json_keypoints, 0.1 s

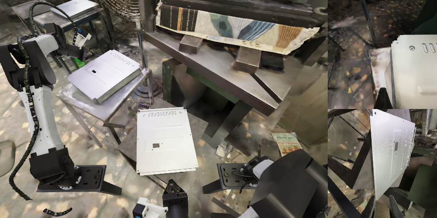R -31 -31 41, 78 8 -62, 61 6 79, 22. L 622 380 63, 60 -51 -62, -63 -78 2, 0. Camera -84 -2 561, 56 -1 -83, -1 -100 1
{"right": {"points": [-125.4, -40.3, 114.6, -44.1, -32.6, 24.2, -18.4, -29.9, 57.3]}, "left": {"points": [549.4, 440.4, 137.1, 615.5, 371.8, 63.4, 628.1, 387.3, 63.0]}}

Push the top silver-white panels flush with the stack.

{"right": {"points": [-125.5, -40.2, 114.5, -44.1, -32.6, 24.2, -18.4, -29.8, 57.3]}, "left": {"points": [507.4, 437.5, 186.6, 573.7, 370.4, 111.7, 586.0, 386.4, 111.0]}}
